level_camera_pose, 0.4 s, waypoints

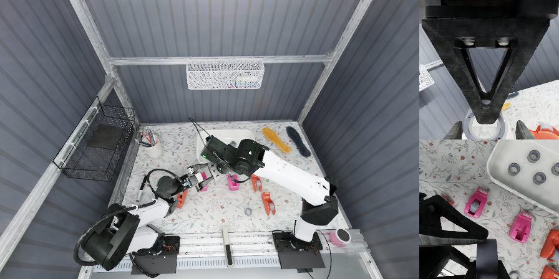R 22 588 342, -24 86 46, 88 -1 48, 18. L 4 612 344, 91 -25 33, 41 51 -75, 49. Camera 886, -1 77 63, 100 1 0
R506647336476586546588499548018 L501653336591475533541551425049

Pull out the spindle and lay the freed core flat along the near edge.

R506647336476586546588499548000 L502652337591474533542552426050
